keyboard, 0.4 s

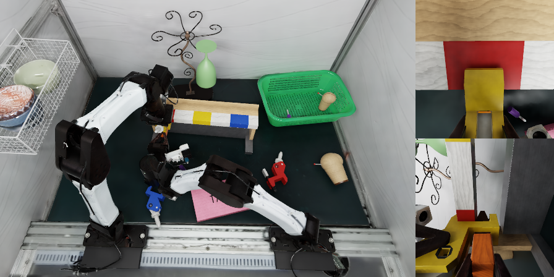R -167 746 497, 8 0 100, 0 100 0, 21. L -165 698 517, 2 98 20, 100 0 -10, 32. Camera 861, 0 84 54, 100 0 0

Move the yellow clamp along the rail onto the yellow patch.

R> a17 f1 s38 q2 x21 L> x32
